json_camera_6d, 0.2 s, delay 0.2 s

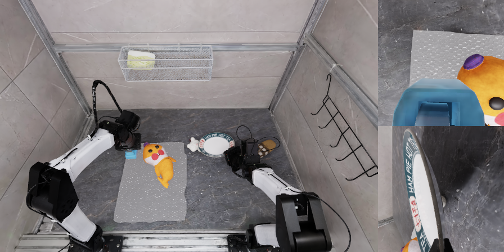R 172 132 900, -35 -11 93, 33 92 23, 4. L -260 89 879, -8 29 95, 99 -6 10, 54. Camera 881, 0 -65 -76
{"right": {"position": [0.172, 0.132, 0.900], "rotation": [0.876, -0.388, 0.286, 0.329, 0.915, 0.233], "gripper": 0.004}, "left": {"position": [-0.260, 0.089, 0.879], "rotation": [-0.087, -0.954, 0.288, 0.993, -0.060, 0.101], "gripper": 0.054}}

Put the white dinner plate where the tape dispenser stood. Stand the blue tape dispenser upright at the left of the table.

{"right": {"position": [0.186, 0.117, 0.979], "rotation": [1.000, 0.001, -0.028, 0.007, 0.957, 0.291], "gripper": 0.000}, "left": {"position": [-0.371, 0.043, 0.910], "rotation": [-0.023, -0.983, 0.183, 1.000, -0.022, 0.006], "gripper": 0.014}}
